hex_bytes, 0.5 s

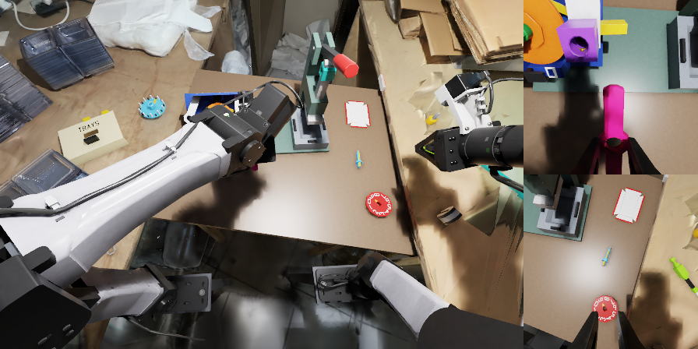R 330 373 229, -12 85 51, 97 0 23, 19. L -15 466 277, 3 87 50, 99 -8 7, 26. Camera 599, 1 91 41, 100 -1 0

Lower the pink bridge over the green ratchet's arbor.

800800800800800800CA39014F46DD84FA664D2FFF
